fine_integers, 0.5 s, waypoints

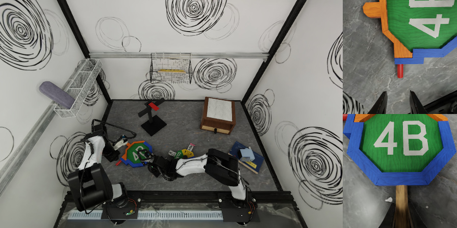R 188 159 15, 41 53 -74, 79 -61 0, 16. L 204 372 92, 7 -5 -100, -63 -78 0, 34. Camera -137 52 894, 64 -1 -77, 0 -100 1
18827,15891,1477,-23896,-11769,-9288,1586,20417,37226,9159,29340,-10345,1229,3432

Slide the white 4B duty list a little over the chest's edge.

18548,15260,3359,-24026,-11776,-9289,7601,20406,37258,9157,29340,-10345,1229,3522
